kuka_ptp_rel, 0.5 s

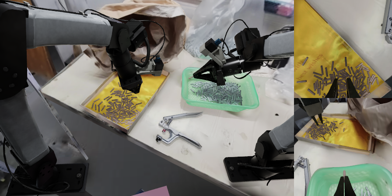R joints 0 91 47 -25 -58 -59, 304 -166 110, 19 85 -50, 96 -27 -9, 3. L joints -39 103 75 -51 9 37, 267 55 84, 4 -24 -97, -98 -22 2, 15. Camera -141 40 554, 62 -4 -79, -5 -100 1

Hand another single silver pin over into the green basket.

R: PTP_REL {A1 -3.83, A2 1.86, A3 -1.37, A4 -0.34, A5 3.00, A6 -4.06}
R: GRIP(0.0)
L: PTP_REL {A1 -2.78, A2 4.84, A3 2.23, A4 -1.03, A5 -4.33, A6 -4.37}
L: GRIP(15.6)
